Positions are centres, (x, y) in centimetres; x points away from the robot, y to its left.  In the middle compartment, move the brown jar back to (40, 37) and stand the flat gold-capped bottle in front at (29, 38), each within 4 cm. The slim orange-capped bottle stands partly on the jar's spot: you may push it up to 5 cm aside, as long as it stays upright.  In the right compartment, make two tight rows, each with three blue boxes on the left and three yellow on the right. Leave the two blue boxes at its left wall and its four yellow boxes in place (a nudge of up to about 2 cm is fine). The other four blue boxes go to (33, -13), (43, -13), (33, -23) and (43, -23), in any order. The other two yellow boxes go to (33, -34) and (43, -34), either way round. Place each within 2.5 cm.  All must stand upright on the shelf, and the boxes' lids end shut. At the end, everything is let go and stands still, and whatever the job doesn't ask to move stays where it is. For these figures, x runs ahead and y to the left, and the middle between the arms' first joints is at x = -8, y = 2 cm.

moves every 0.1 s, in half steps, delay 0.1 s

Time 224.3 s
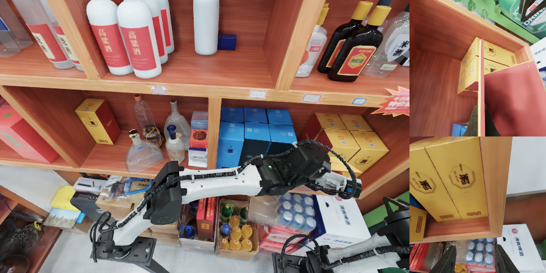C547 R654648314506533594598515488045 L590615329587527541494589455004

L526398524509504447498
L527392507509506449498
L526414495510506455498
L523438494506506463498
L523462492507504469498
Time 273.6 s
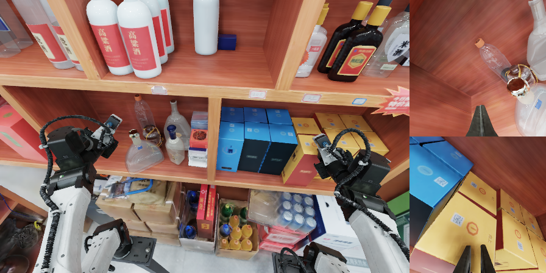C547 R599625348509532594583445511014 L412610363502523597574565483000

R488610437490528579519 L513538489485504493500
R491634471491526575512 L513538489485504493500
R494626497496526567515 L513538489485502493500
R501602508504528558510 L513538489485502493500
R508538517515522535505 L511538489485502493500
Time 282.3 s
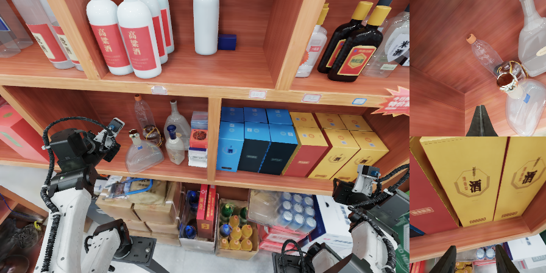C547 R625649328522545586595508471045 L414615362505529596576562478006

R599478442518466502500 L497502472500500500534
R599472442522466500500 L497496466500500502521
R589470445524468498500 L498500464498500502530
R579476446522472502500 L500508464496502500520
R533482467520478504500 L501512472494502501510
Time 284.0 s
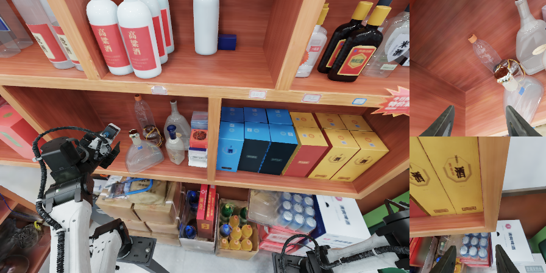C547 R655649313509538592599509487045 L414613355504526596576562480060

R488482503511496511500 L499508494
R488482501511496511500 L499508494
R488482501511496511500 L499508494
R488482503511496511500 L497508494
R488482503511496511500 L499508494
R490482503511498511500 L499508494
R490482501511498511500 L499506494
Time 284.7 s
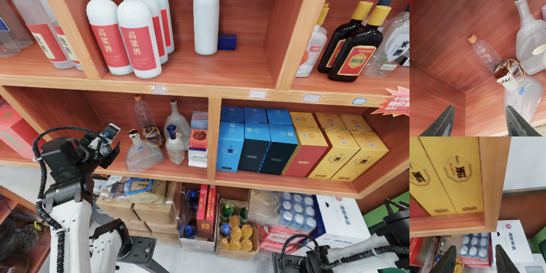C547 R655649313509538592599510487045 L414613355504526596576562480060

R490482503511498509500 L499506494
R490482503511496509500 L499506494
R488482503511496511500 L499506494
R490482501511498511500 L499506494
R490482501511498511500 L499506494
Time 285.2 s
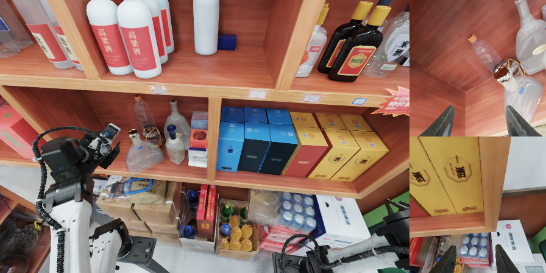C547 R655649313509538592599510487045 L414613355504526596576562480060

R490482503511496509500 L499506494
R488482503511496509500 L499506494
R490482503511496509500 L499506494
R490482503511498511500 L499506494
R490482503511498511500 L499506494
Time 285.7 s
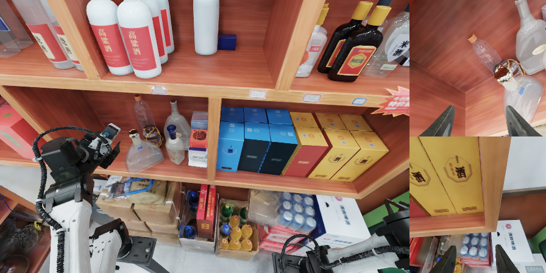C547 R655649313509538592599510487045 L414613355504526596576562480060

R490482501511498509500 L499506494
R490482501511498509500 L497506494
R490484501511496509500 L499506494
R488482503511496509500 L499506494
R490482503511496509500 L499506494
done
